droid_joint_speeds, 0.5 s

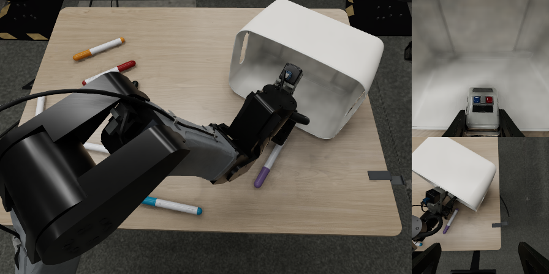R joints -13 78 99 -84 -6 -10, 278 -277 314, 47 1 -88, -2 -100 -2, 92. L joints -49 122 61 32 -16 -7, 384 -145 46, 76 -45 -47, -53 -85 -3, 39. Camera 45 -12 567, 44 3 -90, 3 -100 -2

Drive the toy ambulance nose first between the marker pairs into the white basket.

[0.00, 0.00, 0.00, 0.00, 0.00, 0.00, 0.00, 0.04, 0.19, 0.29, -0.11, 0.03, 0.01, 1.00]
